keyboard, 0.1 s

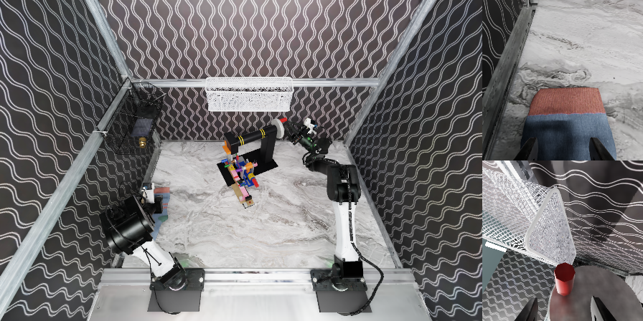R 230 654 746, -72 -35 60, -16 93 34, 44. L -408 861 466, -4 53 85, 100 2 3, 44. Camera 900, 0 78 63, 100 0 0

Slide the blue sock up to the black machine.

R> x1 L> d1 f5 w1
